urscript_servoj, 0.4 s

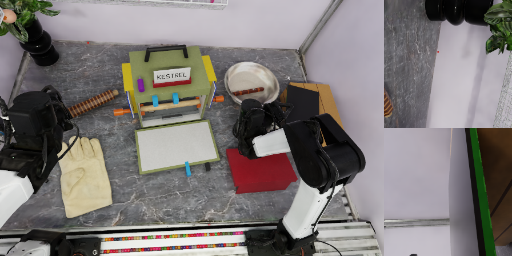R joints 16 115 41 57 79 108, 388 -367 106, 43 -90 -5, -1 5 -100, 41. L joints -9 64 37 2 -24 -102, 365 317 203, 88 28 -38, 36 14 92, 41. Camera 12 22 734, 44 -10 -89, -5 -99 9
servoj([0.2722, 2.0022, 0.7134, 0.9991, 1.3815, 1.8779]) # right
rq_move(139) # right
servoj([-0.1485, 1.1097, 0.6516, 0.0427, -0.4128, -1.7748]) # left
rq_move(141) # left

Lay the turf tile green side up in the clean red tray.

servoj([0.2530, 2.0267, 0.7305, 0.9690, 1.4046, 1.8934]) # right
rq_move(143) # right
rq_move(142) # left
